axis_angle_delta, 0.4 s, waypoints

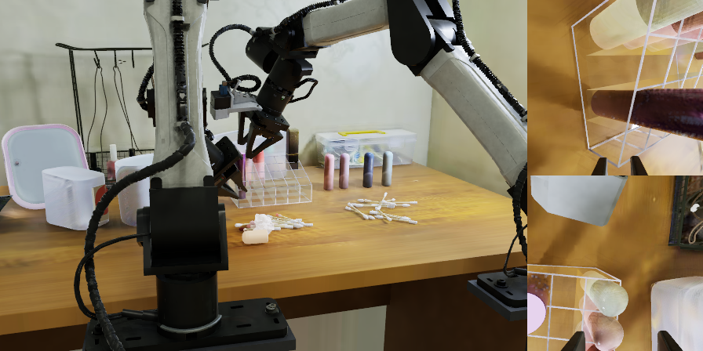R 490 72 100, 29 41 -86, 92 14 38, 46. L 398 106 38, 41 -61 -68, -7 -76 64, 15. Camera -484 261 292, 94 -22 -25, -22 -97 0

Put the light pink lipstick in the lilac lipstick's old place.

right position: -0.2 -0.2 -1.4; rotation: -0.45 0.89 -0.01 2.1; gripper: 4.6
left position: -0.1 0.0 0.0; rotation: -0.27 0.92 -0.29 0.8; gripper: 1.4
